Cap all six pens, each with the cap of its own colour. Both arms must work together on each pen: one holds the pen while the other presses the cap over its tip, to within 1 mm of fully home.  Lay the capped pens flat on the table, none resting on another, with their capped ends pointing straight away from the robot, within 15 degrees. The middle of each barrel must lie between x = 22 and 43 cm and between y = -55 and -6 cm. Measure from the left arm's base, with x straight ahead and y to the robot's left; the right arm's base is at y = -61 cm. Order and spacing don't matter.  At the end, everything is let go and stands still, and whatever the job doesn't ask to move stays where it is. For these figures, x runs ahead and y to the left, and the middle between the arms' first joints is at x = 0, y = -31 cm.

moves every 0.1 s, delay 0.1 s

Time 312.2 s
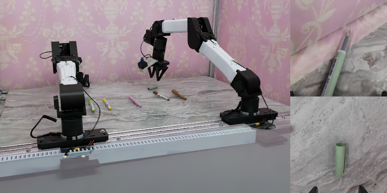C515 R513581628487598512431482571041 L418592645524559577596499471091

R500491500 L507512498497501499500
R500491500 L507512498497501499500
R500491500 L507512497497501499500
R500491500 L507512497497501499500
R500491500 L507512497497501499500
R500491500 L507512497497501499500
R500491500 L507512497497501499500
R500491500 L507512497497501499500
R500491500 L507511497497501499500
R500491500 L506511497497501499500
R500491500 L506511497497501499500
R500491500 L506511497497501499500
R500491500 L506511497497501499500
R500491501 L506511497497501499500
R500491500 L506511497497501499500
R500491500 L506511497497501499500
R500492500 L505510497497501499500
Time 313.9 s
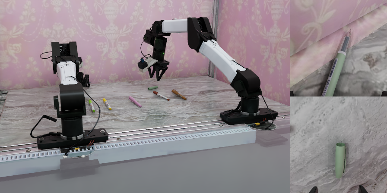C515 R513581628487598512431482571041 L419592645524558578596499471091

R500492500 L504510496497501499500
R500491500 L504510497497500499500
R500491500 L504510497497500499500
R500492500 L504510496497500499500
R500491500 L504510496497500499500
R500491500 L503510496497500499500
R500491500 L502510495496500499500
R500491500 L502510495496500499500
